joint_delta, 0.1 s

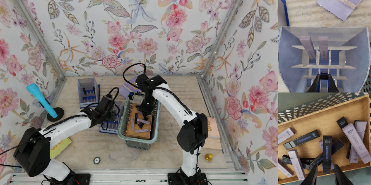R joints 32 108 109 -85 -4 -31, 307 -97 187, 5 11 -99, 89 -45 -1, 28. L joints -35 89 59 -27 -16 -22, 344 119 110, 59 -8 -80, -14 -99 -1, 13. Camera -123 -61 884, 63 0 -78, 0 -100 -1

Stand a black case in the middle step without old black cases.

R500500500500500500499 L500505501499500500495
